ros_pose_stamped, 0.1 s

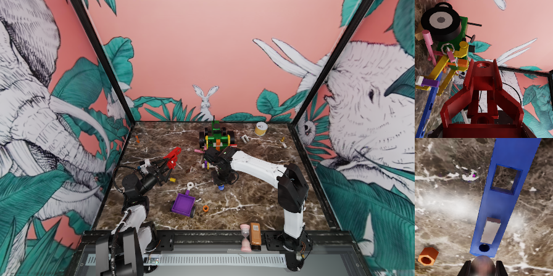R 239 -15 90, 0 1 -100, 25 -97 -1, 21. L 284 239 193, 76 -65 -1, 11 12 99, 60. Camera -118 71 880, 63 -2 -77, 0 -100 2
right_pose: {position: {x: 0.2386, y: -0.0146, z: 0.0897}, orientation: {x: -0.992, y: -0.128, z: -0.002, w: 0.003}}
right_gripper: {position: 0.0212}
left_pose: {position: {x: 0.2836, y: 0.2389, z: 0.1925}, orientation: {x: 0.617, y: 0.350, z: 0.244, w: 0.661}}
left_gripper: {position: 0.0596}

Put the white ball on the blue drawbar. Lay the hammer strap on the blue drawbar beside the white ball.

right_gripper: {position: 0.0004}
left_pose: {position: {x: 0.2762, y: 0.2432, z: 0.2005}, orientation: {x: 0.590, y: 0.378, z: 0.250, w: 0.668}}
left_gripper: {position: 0.0182}
